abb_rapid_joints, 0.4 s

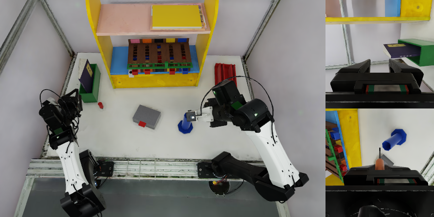R joints 35 57 85 -85 1 -68, 164 -196 306, 47 29 -83, -84 -12 -52, 18. L joints 30 35 26 -3 34 -83, 271 350 250, 98 -8 -16, -16 2 -99, 35. Camera -198 -24 969, 49 -1 -87, 1 -100 1
T_ROB_R: MoveAbsJ [34.8,57.2,85.1,-84.6,1.4,-68.1], vmax, fine, tool0;
T_ROB_R: g_MoveTo 18.0;
T_ROB_L: MoveAbsJ [30.5,34.8,25.7,-3.3,34.4,-83.4], vmax, fine, tool0;
T_ROB_L: g_MoveTo 35.4;

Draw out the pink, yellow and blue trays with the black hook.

T_ROB_R: MoveAbsJ [34.4,58.7,83.9,-85.0,1.2,-69.4], vmax, fine, tool0;
T_ROB_R: g_MoveTo 0.0;
T_ROB_L: g_MoveTo 36.2;
